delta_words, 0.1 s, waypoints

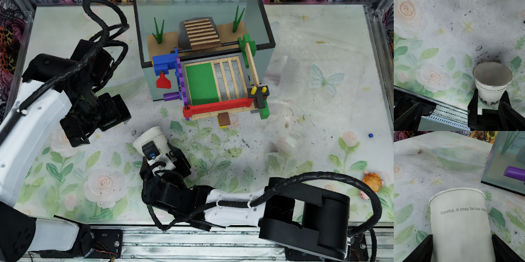R -114 788 225, -41 44 80, 86 -10 50, 70. L -226 686 255, 2 100 -3, 87 -1 50, 93. Camera 844, -1 94 34, 100 2 0

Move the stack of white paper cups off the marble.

R left 26 down 3 near 3 tipleft 6 close 1 L right 0 tipaway 0 open 1
